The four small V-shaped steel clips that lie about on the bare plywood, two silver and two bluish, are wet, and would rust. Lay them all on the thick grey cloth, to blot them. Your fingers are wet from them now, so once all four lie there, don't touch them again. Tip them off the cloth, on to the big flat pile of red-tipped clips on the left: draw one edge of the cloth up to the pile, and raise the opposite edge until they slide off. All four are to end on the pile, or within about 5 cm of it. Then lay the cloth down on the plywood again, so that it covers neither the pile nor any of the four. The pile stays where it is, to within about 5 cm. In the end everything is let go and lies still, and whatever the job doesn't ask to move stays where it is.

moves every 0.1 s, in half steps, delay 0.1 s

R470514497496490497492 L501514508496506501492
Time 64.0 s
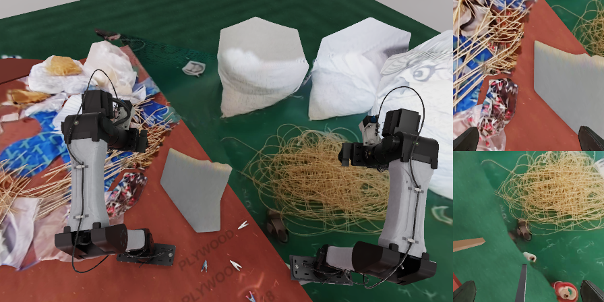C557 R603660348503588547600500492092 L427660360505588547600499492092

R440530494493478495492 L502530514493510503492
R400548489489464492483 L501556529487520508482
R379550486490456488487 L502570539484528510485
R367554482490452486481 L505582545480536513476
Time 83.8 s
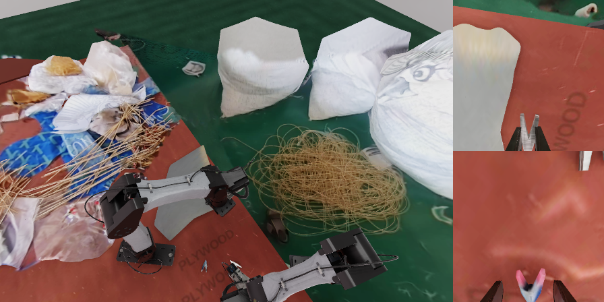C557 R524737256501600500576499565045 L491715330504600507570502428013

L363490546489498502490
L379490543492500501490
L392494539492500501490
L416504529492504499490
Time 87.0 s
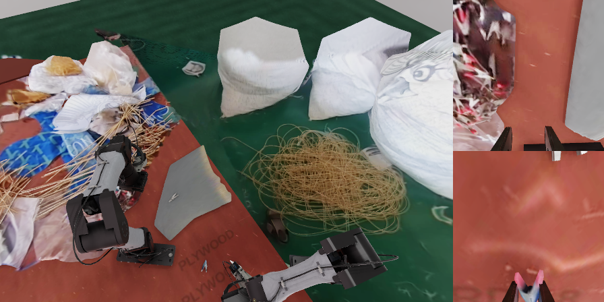C557 R527733259508600502577493564019 L413713341500600500600500500032

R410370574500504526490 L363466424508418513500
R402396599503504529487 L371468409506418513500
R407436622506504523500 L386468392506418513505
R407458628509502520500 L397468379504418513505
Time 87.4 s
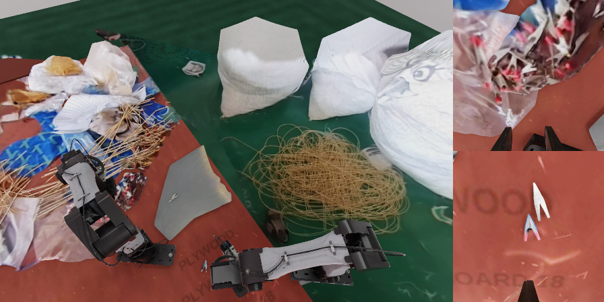C557 R513716274496600501583503556000 L391711326496600502588502548034

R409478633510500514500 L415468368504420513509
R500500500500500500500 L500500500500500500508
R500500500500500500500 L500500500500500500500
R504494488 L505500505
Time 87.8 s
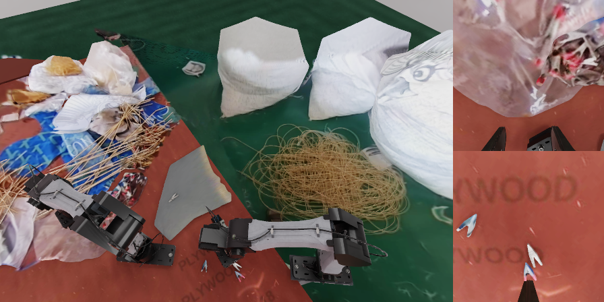C557 R508718284497600502584501554000 L385710318495600503577502564043

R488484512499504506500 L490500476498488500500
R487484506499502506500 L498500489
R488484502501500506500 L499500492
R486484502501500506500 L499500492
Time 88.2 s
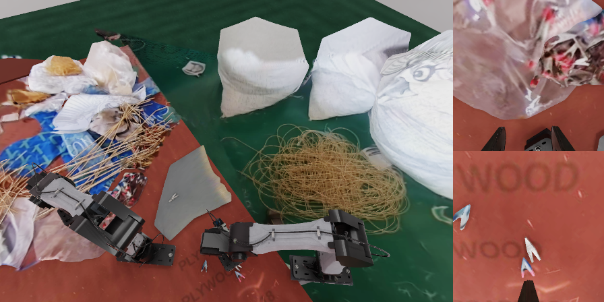C557 R509718285497600502585501553000 L384710315495600503573502568043

R497498481499494504520 L499500492
R509512461497486504520 L501500494
R524530441498478500534 L501500494
R545544422497472495521 L501500496
R540534432496476497520 L501500496
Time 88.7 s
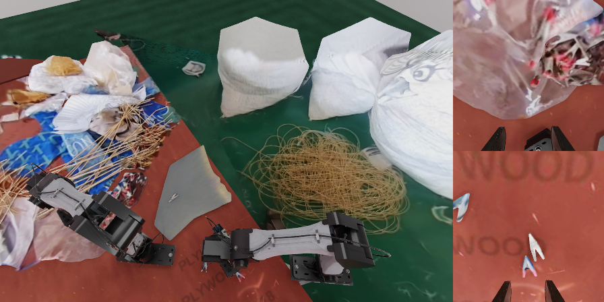C557 R511723279498600502580500560040 L383710315495600503573502568043

R531520448496480499511
R515506470496488501505
R509498481497492504500
R506494487497494504500
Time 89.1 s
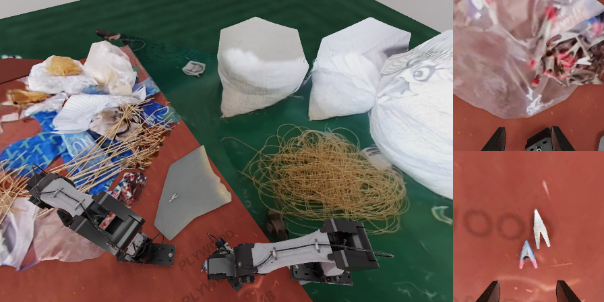C557 R514726274500600501576499565050 L383710315495600502573503568043

R506494487497496504500
R506494487497496504500
R506494487497496504500
R504494490
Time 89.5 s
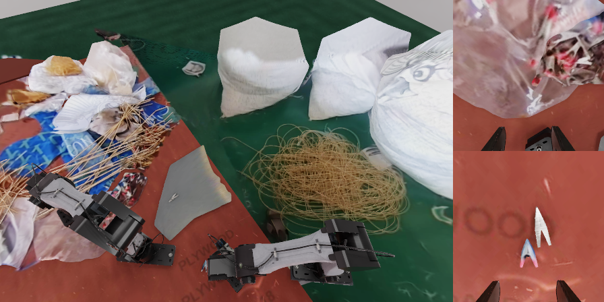C557 R515726273499600501576500566050 L384710315495600502573503568043

R501498494
hold
hold
hold
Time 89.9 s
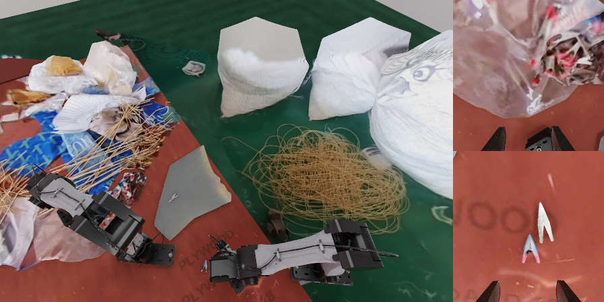C557 R515726272498600500575501566050 L384710315495600502573503568043

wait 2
R502520500500494498500
R502540500501490496500
R506554499499488492494
R510564500500488488494
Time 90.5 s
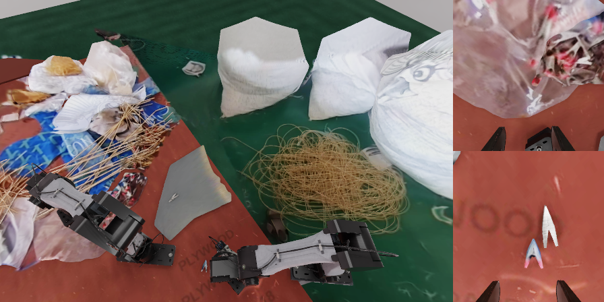C557 R514728272496600500573503568048 L384710315495600502573503568043

R512562500500492488500
R512554502500494488500
R510536502502496490500
R510526502501498492500
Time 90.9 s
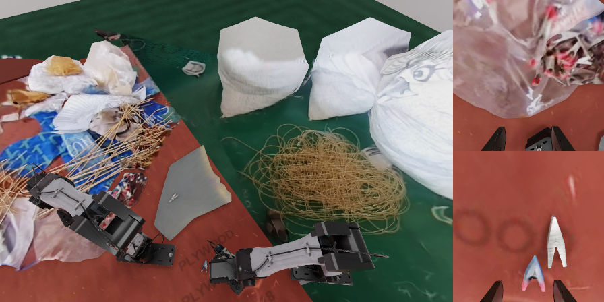C557 R514735272498600500571501570045 L384710315495600502573503568043

R510520502501498492500
R508518501501500492500
R508516501501500494500
R508516501501500494500
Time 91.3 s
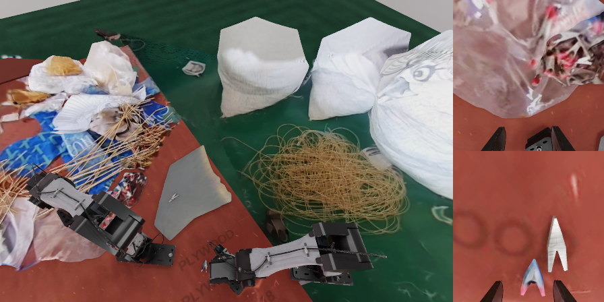C557 R514736272499600500571501571045 L384710315495600502573503568043

R506514501
R504510501
R502506500
R502506500
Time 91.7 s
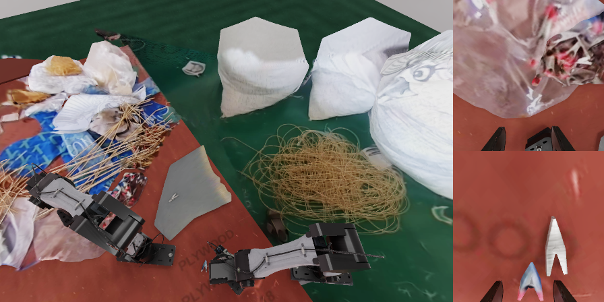C557 R515737272500600500571500571045 L384710315495600502573503568043

R502506500
R502504500500500498479
R502504500500500498479
R504504503500500498478
R504506501500500498487
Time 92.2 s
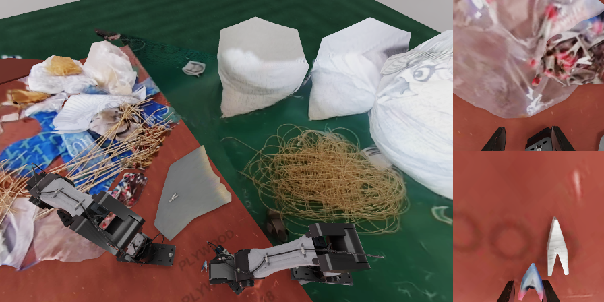C557 R515737272500600500571500571020 L384710315495600502573503568043

R504504501500500498480
R504502501500500498481
R504502501500500498481
R504502501
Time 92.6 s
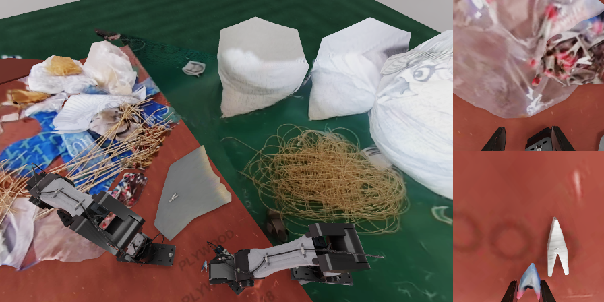C557 R515737272500600500571500571020 L384710315495600502573503568043

R504502501
R504502501
R504502501
R504502501
R504502501
R504502501
R501470506
R498438512
R471394538501504504490
R429358559501506518490
R400366599503514529490
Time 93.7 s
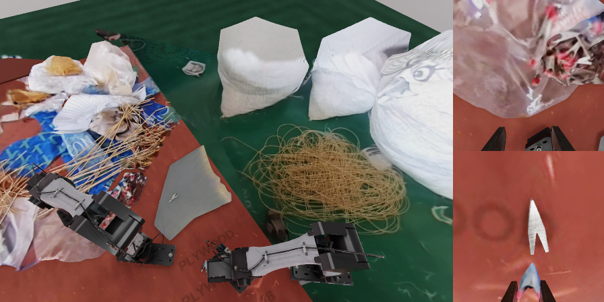C557 R516728275508600500571494570020 L384710315495600502573503568043

R392392624507518534490
R399434641510518528490
R406466649511516520490
R412486651510514514490
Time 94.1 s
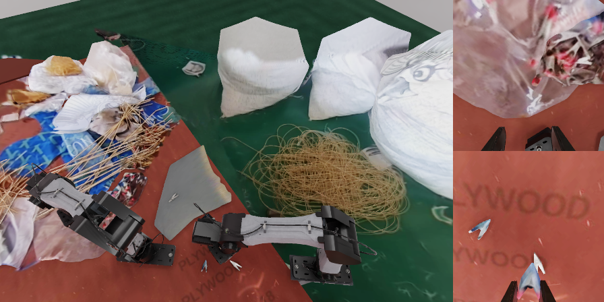C557 R498716295493600501579505561020 L384710315495600502573503568043

R409486653510514514490
R405480656511516516490
R407478655511516516490
R415480646511516516490
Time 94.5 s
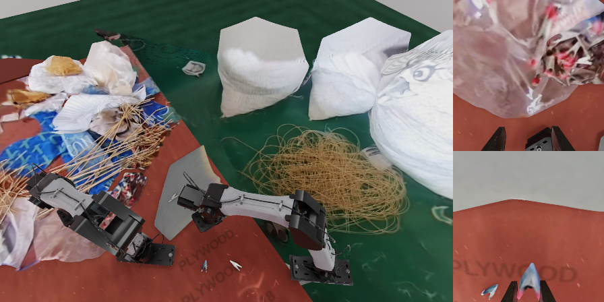C557 R482717319486599505584509553020 L384710315495600502573503568043

R425484635511518516490
R440488614510516514490
R452492595508514512490
R462502583507510509490
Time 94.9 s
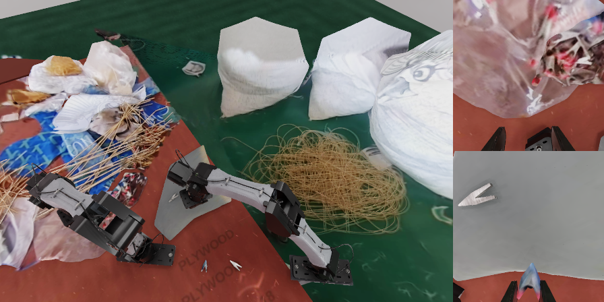C557 R470719337480598509588513547020 L384710315495600502573503568043

R465510577505508507490
R477518563503506505490
R483524552503506505490
R494508534503504505490
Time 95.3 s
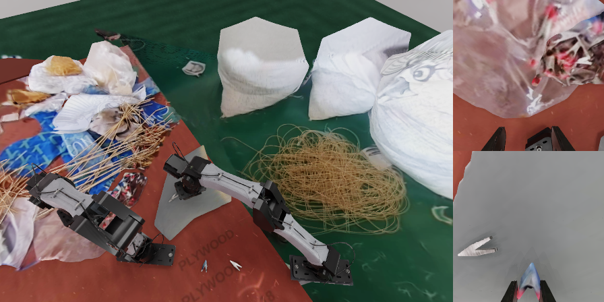C557 R465726345480597511589513544020 L384710315495600502573503568043

R496488526503504507490
R496476524505504507514
R498478522503504507514
R498478522505504507512
